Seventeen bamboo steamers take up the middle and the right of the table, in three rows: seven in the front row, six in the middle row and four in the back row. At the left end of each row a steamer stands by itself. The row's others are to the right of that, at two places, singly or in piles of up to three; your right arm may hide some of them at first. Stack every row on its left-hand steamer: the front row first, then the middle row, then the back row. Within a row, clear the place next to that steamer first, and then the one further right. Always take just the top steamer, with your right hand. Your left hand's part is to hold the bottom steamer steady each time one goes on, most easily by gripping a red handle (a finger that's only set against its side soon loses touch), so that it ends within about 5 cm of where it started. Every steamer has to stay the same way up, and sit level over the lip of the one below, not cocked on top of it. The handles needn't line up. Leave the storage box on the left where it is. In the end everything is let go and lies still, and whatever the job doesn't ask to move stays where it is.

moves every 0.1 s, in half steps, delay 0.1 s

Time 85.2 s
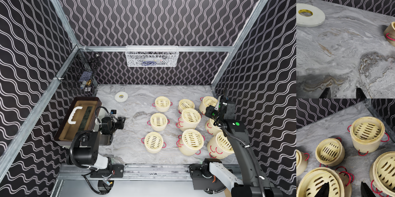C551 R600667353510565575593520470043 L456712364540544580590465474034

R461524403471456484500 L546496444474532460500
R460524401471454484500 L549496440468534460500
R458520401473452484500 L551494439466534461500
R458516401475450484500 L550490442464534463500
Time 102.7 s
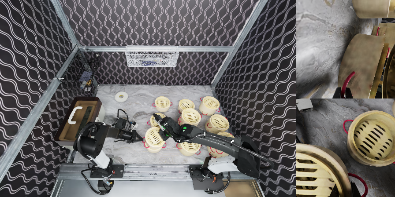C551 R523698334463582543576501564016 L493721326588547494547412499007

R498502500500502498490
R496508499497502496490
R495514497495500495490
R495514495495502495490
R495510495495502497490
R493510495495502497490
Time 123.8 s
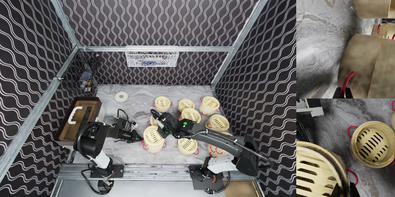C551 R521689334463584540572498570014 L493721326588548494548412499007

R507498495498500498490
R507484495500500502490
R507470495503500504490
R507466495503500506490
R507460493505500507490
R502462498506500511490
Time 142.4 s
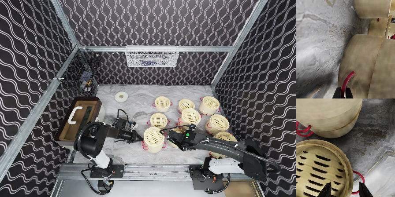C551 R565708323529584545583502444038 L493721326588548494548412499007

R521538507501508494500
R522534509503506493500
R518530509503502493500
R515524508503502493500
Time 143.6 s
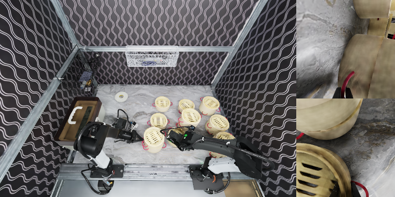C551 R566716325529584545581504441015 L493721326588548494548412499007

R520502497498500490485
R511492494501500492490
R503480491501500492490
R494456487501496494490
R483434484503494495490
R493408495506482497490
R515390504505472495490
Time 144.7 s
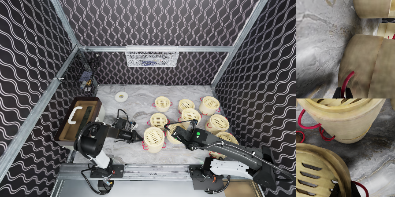C551 R564690326514582555592510463015 L493721326588548494548412499007

R487392522503440481490
R471398521502438486490
R450412516500436488490
R437422514500438490490
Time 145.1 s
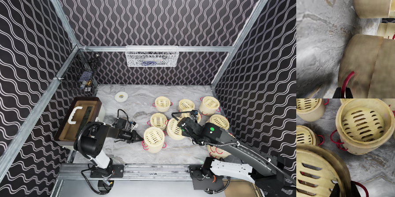C551 R561674331502580561599506490015 L493721326588548494548412499007

R423440512501440492490
R416452509501442494490
R432466504502454498490
R422466506502454502490
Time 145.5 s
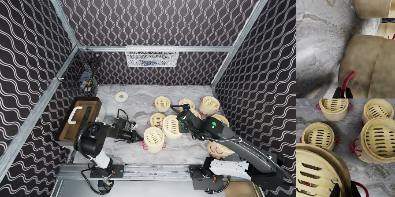C551 R551667333491581558599500516015 L493721326588548494548412499007

R412466508505452505490
R420466508505460507490
R410470508508456511490
R404472507508452511490
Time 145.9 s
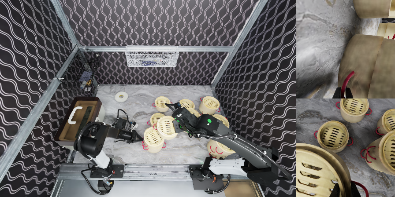C551 R542665333482581555594498534015 L493721326588548494548412499007

R416472505506460513490
R412476506506460513490
R412478504506458513490
R424478504506466513490
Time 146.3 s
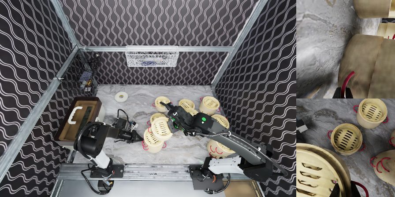C551 R532666333472581551586498551015 L493721326588548494548412499007

R432492504506470513490
R442500505506474513490
R450504504504478514490
R460518502501484508490
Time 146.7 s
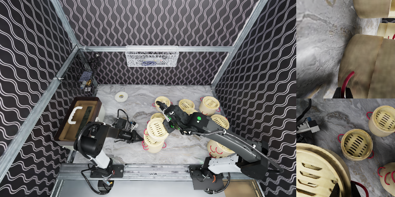C551 R526667334465580548580499560015 L493721326588548494548412499007

R468520503501488506490
R474516504501492506490
R476512504501494508490
R476508504501494508490
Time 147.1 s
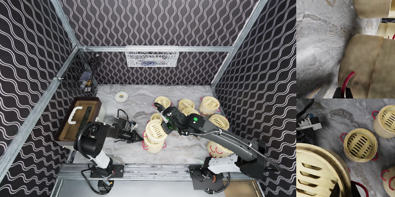C551 R525671334465581546578498562015 L493721326588548494548412499007

R476508504501494508490
R478506503501494508490
R478506503499496508490
R480506503499496508490
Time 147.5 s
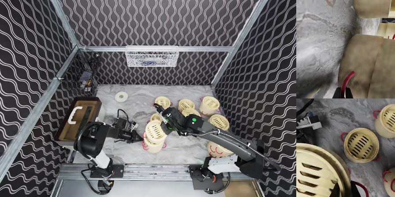C551 R524673334465581546578498563015 L493721326588548494548412499007

R480504503499496508490
R482504503501496508490
R482500503501496508490
R483498505501496508490
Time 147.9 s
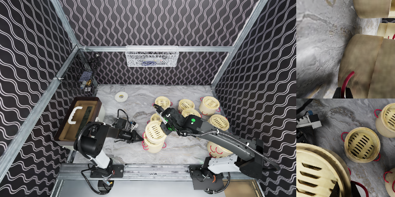C551 R524675334465582546578498563015 L493721326588548494548412499007

R482494503501496508490
R482494503501496508490
R482494503501496508490
R482494503501496508490
R482494503501496508490
R484496502501498506490
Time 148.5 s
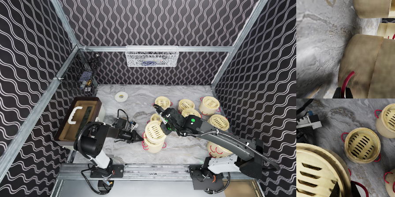C551 R523674334464581546577499563015 L493721326588548494548412499007

R488498502
R494500501
R496498501
R498498498
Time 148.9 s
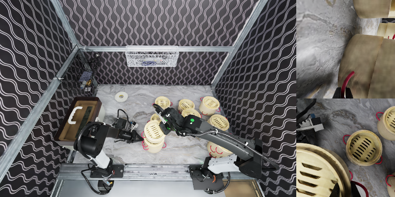C551 R522674335462580546577500564015 L493721326588548494548412499007

hold
R497502496498500502490
R497504492496498501490
R498508490494498501490
R498510488492500501490
R500514488492500499490
R500516486492500499490
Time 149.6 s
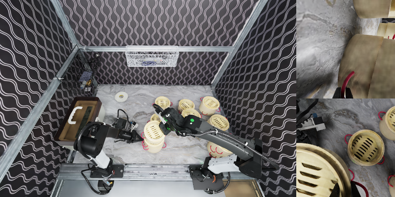C551 R522675334461581544576501564015 L493721326588548494548412499007

R502514488492502499490
R500510490494502499490
R501506492
R501506492
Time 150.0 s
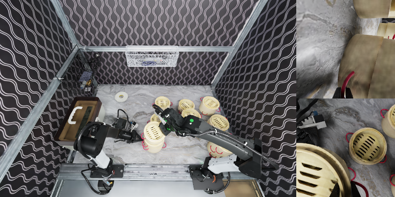C551 R522676333461582543576502564015 L493721326588548494548412499007

R503504493
R503504493
R503504493
R503504493
R503504493
R503504493
R503504493
R503504495
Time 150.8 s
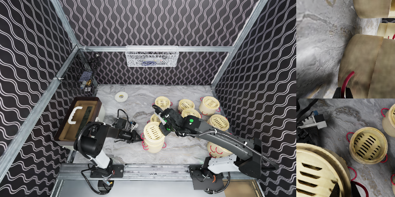C551 R522676333462582543577503564015 L493721326588548494548412499007

R504502497
hold
hold
hold
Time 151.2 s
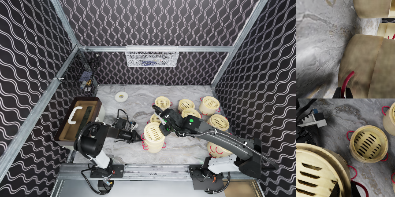C551 R522677332462583542577503564015 L493721326588548494548412499007

hold
R500504500
R498506502498500498490
R498510502
R498510502
R500510502498500498490
R500510502
R500512502499500496490
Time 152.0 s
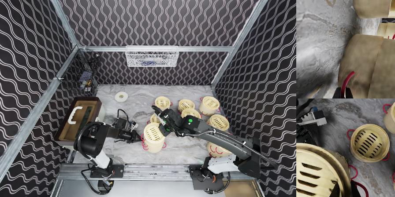C551 R522678332463583541577503564015 L493721326588548494548412499007

R501512504
R501512504499500496490
R501512504
R500510502
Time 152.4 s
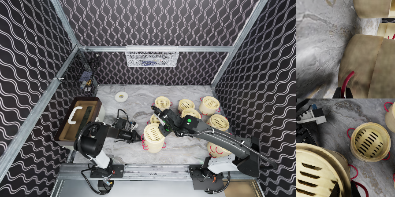C551 R521679332464584540577503564015 L493721326588548494548412499007

R501508504
R499504504
R499504504
R499502504
R499502504
R499502504
R499502504
R499502504
R499502504
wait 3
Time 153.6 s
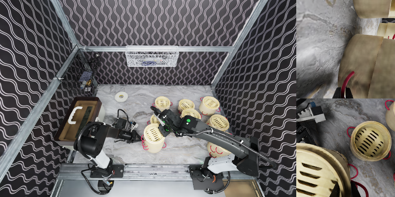C551 R521680332464585539577502564015 L493721326588548494548412499007

hold
R500500502500500500525
R500498502500500500525
R500498502500500500522
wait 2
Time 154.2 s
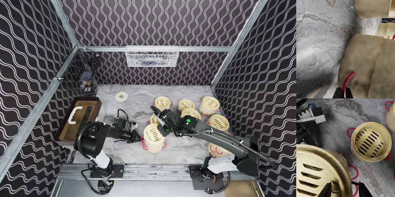C551 R521680332464584540577503564037 L493721326588548494548412499007

hold
R502480498
R502462498502500502500
R508430497503502504500
R516408496505504505500
R547424489503514504500
R580452482500522500500
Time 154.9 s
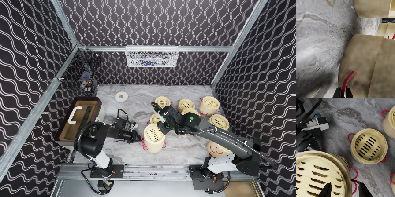C551 R520669333460581542577505564037 L493721326588548494548412499007

R608476477499530494500
R589490484499526492500
R591504486499528492500
R595516485496532490500
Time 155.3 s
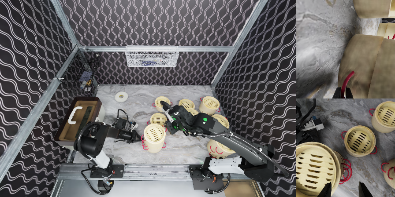C551 R531664330464581546583505556037 L493721326588548494548412499007

R610518481496536490500
R587504485499530494500
R589504484501530494500
R593510484499534494500
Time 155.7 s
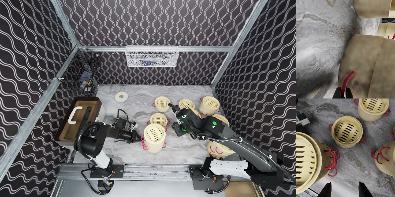C551 R542665328470582550589505545037 L493721326588548494548412499007

R610518481499538492500
R589510484499532492500
R588510482499532492500
R592514480499534492500
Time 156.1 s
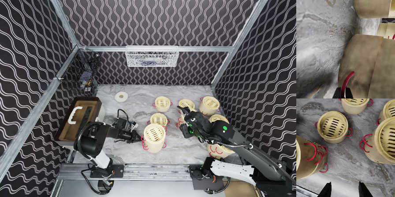C551 R554666326478582553595505532037 L493721326588548494548412499007

R608518477498540490500
R615516472499542492500
R615514470499542492500
R609518471496540490500
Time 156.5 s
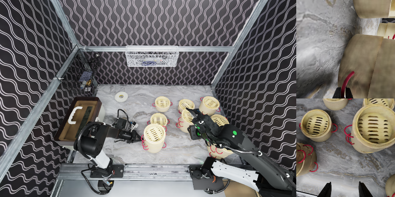C551 R568668323488582556599505514037 L493721326588548494548412499007

R609518469496540488500
R608518467496542488500
R600520466494538489500
R600518464495538491500
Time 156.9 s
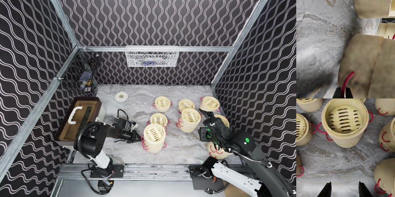C551 R582669319500582557600505493037 L493721326588548494548412499007

R599518460495536491500
R585518461495530493500
R578518458493524493500
R573520458491522495500
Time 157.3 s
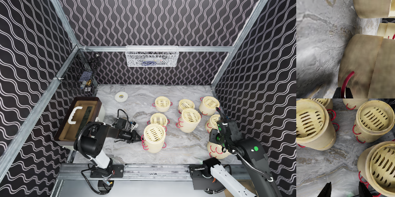C551 R598670315516582555595503468037 L493721326588548494548412499007

R561518464491516497500
R552514470496510499500
R551512478498506498500
R544508485502504498500
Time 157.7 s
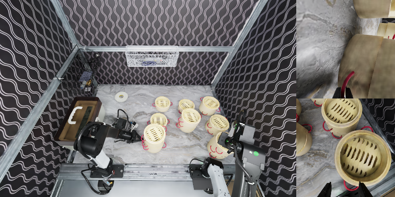C551 R613673308530584545583500444037 L493721326588548494548412499007

R543508489502502498500
R547510493502504500500
R549510490500508500500
R547512493502510500500
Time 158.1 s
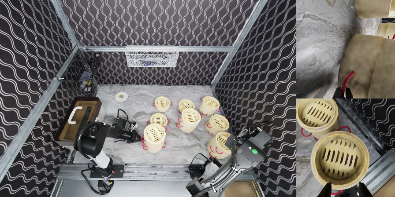C551 R622674303537584540574499433037 L493721326588548494548412499007

R540508496502508498500
R538508494504510497500
R526506496502508500500
R518514499502504502500
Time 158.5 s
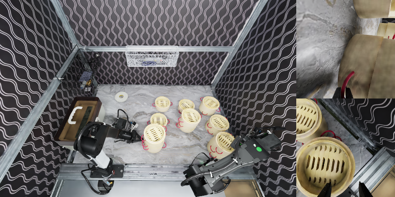C551 R629675302540584537569498428037 L493721326588548494548412499007

R512518502502502502500
R512522502503504504500
R510520502
R510516502502504502500
